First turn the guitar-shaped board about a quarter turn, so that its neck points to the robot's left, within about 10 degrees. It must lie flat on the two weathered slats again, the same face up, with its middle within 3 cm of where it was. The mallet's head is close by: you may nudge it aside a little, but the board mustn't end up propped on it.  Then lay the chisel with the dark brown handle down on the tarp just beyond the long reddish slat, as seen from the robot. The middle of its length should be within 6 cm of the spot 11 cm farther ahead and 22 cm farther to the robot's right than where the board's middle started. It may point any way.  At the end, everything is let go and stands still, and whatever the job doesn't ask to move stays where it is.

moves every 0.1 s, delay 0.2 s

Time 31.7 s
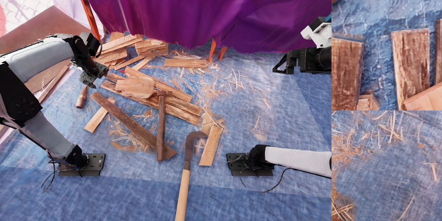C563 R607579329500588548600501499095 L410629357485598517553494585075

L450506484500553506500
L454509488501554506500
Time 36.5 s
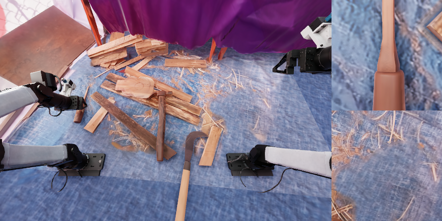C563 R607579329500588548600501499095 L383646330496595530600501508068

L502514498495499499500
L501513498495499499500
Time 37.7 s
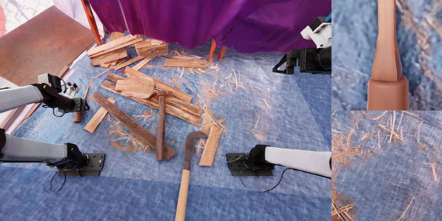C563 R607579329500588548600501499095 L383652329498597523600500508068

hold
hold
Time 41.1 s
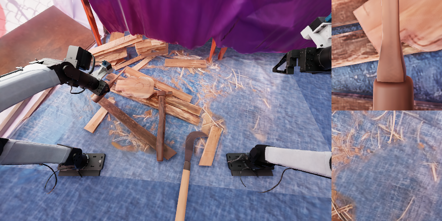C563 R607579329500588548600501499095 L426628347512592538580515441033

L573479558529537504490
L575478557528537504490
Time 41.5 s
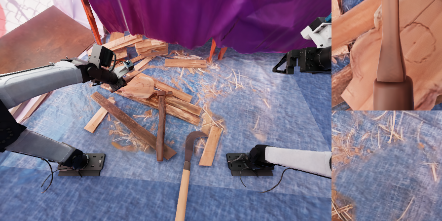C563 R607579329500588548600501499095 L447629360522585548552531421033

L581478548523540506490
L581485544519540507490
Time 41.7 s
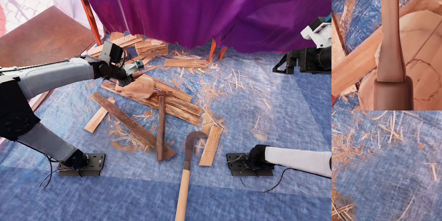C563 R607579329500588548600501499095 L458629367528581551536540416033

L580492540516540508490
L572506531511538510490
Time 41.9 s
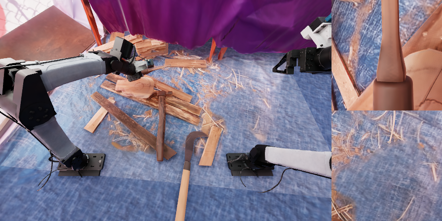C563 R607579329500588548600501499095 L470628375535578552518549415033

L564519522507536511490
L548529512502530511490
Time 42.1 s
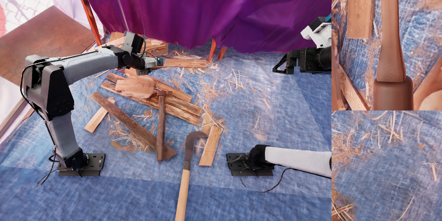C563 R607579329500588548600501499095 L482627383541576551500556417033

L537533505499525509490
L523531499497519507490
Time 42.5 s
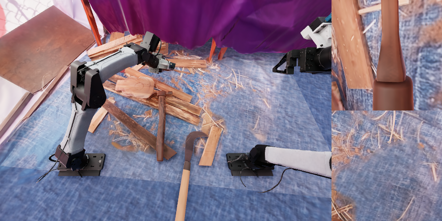C563 R607579329500588548600501499095 L497637391544579542472557423033

L509517493497508501490
L508514492497506500490
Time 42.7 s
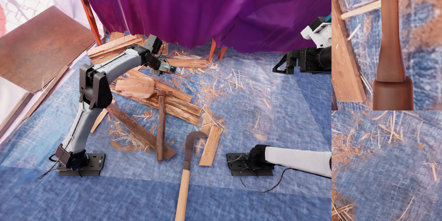C563 R607579329500588548600501499095 L499643391543582538466554423033

L508511494497505499490
L509509495498504498490
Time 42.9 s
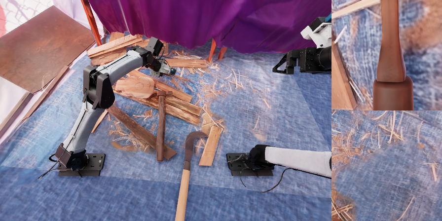C563 R607579329500588548600501499095 L498646390542583536463552423033

L509508495498504497490
L509506495498504497490
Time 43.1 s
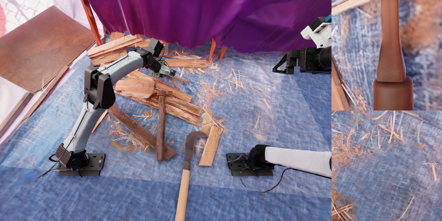C563 R607579329500588548600501499095 L498648390541584534462550422033

L509506495498504497490
L509506495499504497490
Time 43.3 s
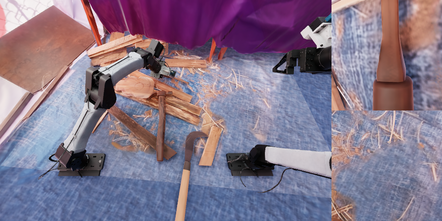C563 R607579329500588548600501499095 L498649390541585534461550422033

L509503496499503497490
L509501496499503497490
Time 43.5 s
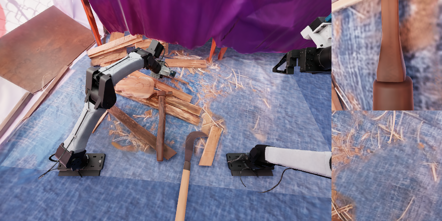C563 R607579329500588548600501499095 L498650389541585533461549422033

L509501496499503497490
L509501496499503497490
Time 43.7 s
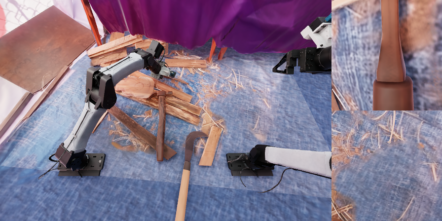C563 R607579329500588548600501499095 L498651389541585533461549422033

L508500497500503497490
L507500498500503497490
L505501499
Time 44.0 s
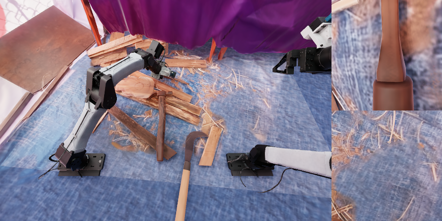C563 R607579329500588548600501499095 L499651389542585532461549422033

L502501500
L499502501
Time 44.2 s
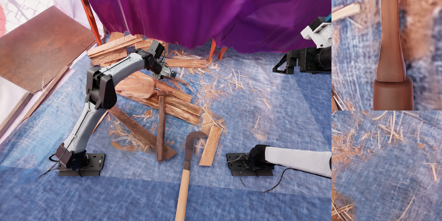C563 R607579329500588548600501499095 L500650388543584531460549423033

L498503501
L497502501
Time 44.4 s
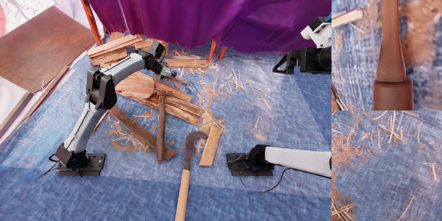C563 R607579329500588548600501499095 L501650388545584531460550423033

L497501501
L497501500
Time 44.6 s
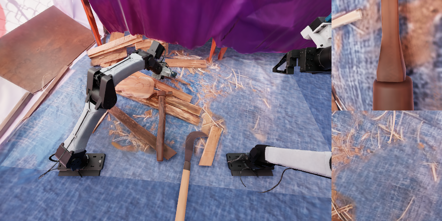C563 R607579329500588548600501499095 L501650388545584531460550423033

L497501500
L498501499
L498501499
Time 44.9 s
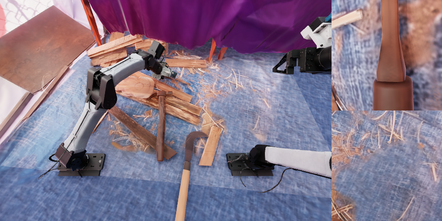C563 R607579329500588548600501499095 L501650388545583532460551424033

L498501498
L497501499499499501525
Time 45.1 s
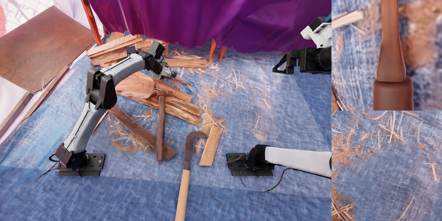C563 R607579329500588548600501499095 L501650389545583532460551424033

L497501499499499501525
L497501498499499502522
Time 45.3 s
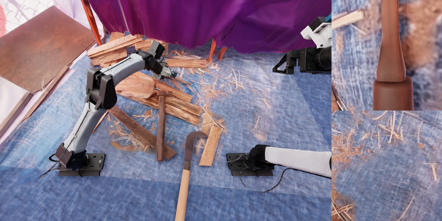C563 R607579329500588548600501499095 L501650389545583532460551424033

L494507492496499504500
L493508492495499504500
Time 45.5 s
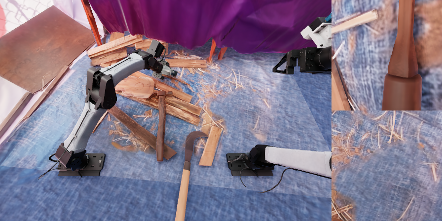C563 R607579329500588548600501499095 L502649390547581535462554425055

L494507493496499504500
L494503493496499503500
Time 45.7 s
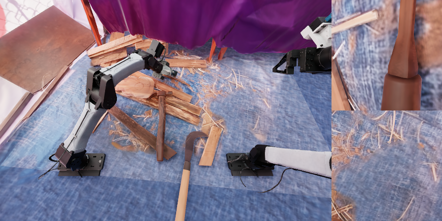C563 R607579329500588548600501499095 L502649390547581535462554425056

L494499494497499502500
L495487495500499501500
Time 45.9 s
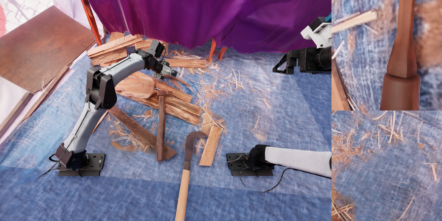C563 R607579329500588548600501499095 L502649390547581534461554425056

L496476497503499499500
L498461500506499497500
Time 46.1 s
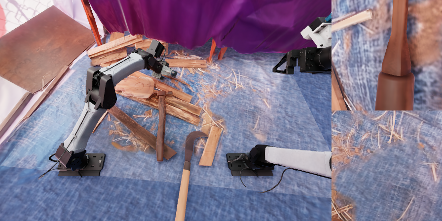C563 R607579329500588548600501499095 L501649389546583533461552424056

L502446505510499494500
L505433510514499491500
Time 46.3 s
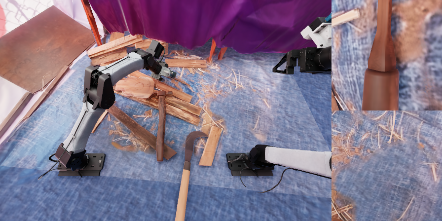C563 R607579329500588548600501499095 L499649386544585530460548422056

L508423513516499489500
L509428516517499489500
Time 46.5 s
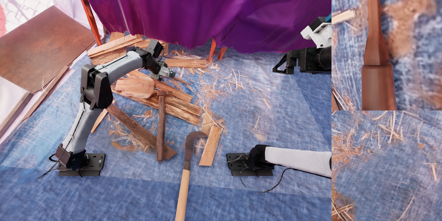C563 R607579329500588548600501499095 L498646385543585529459548422056

L510438517515499490500
L509456516513499492500
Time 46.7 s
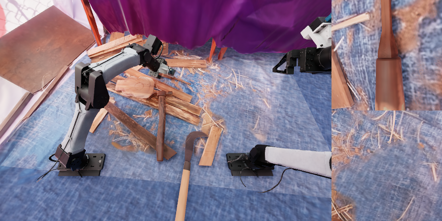C563 R607579329500588548600501499095 L498639384545583532460551424056

L509466515511499493500
L509468515511499493500
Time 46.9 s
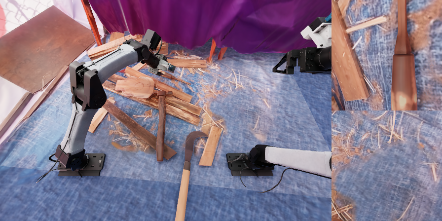C563 R607579329500588548600501499095 L498634385547581534461554425056

L509468515511499493500
L509468515511499493500
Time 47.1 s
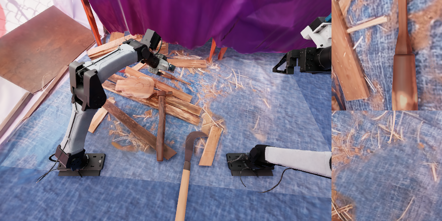C563 R607579329500588548600501499095 L498633385547581534461554425056

L509468515511499493500
L508469514510499493500
L508473513509500494500
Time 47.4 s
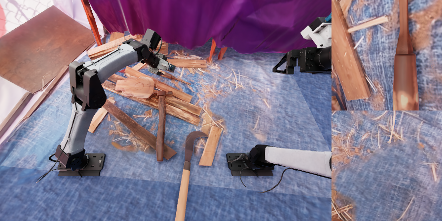C563 R607579329500588548600501499095 L498633385547581535462555426056

L506481510507500495500
L504490507504500497500
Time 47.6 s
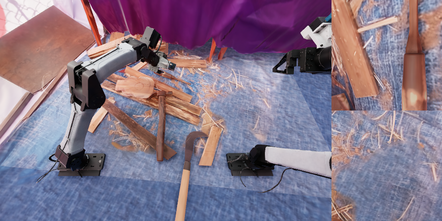C563 R607579329500588548600501499095 L499629386549578538463558428056

L502496504
L501498502
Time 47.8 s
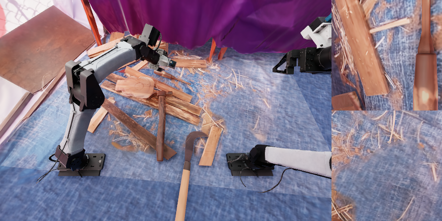C563 R607579329500588548600501499095 L500626388551576541465562430056

hold
hold
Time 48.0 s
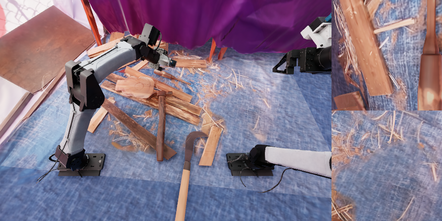C563 R607579329500588548600501499095 L500626388551575542465563430056

hold
L500503499
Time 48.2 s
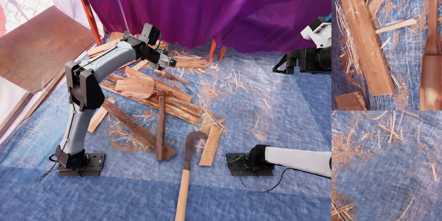C563 R607579329500588548600501499095 L501625389552574542465563431056

L500504499
L499504499
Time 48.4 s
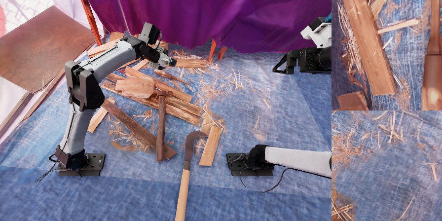C563 R607579329500588548600501499095 L501624389552574543466564431056

L499505499
L499506498
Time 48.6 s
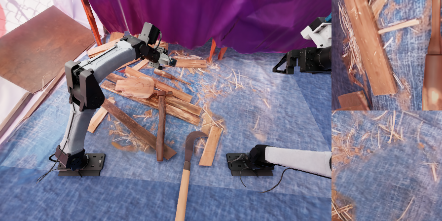C563 R607579329500588548600501499095 L501624389552574543466564431056

L500506498
L499506498
L499505499
L499505499
L500505498
L500504499
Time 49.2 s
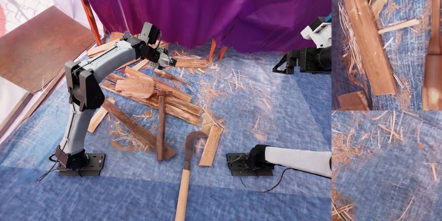C563 R607579329500588548600501499095 L501624389552574543466564431056

L500504499
L500504500
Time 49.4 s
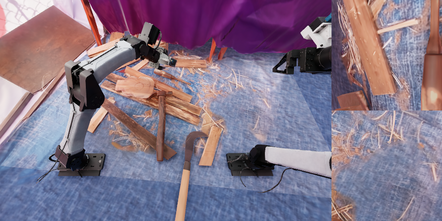C563 R607579329500588548600501499095 L501624389552574542466564431056

L500504499
L500504499
L500504500
L500504500
L500504500
L500504499
L500503499
L500503500
hold
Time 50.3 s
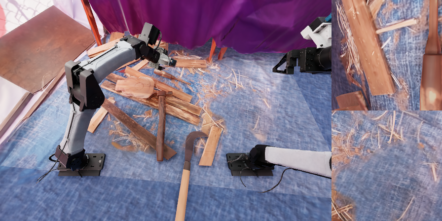C563 R607579329500588548600501499095 L501625388552575542465563431056

done
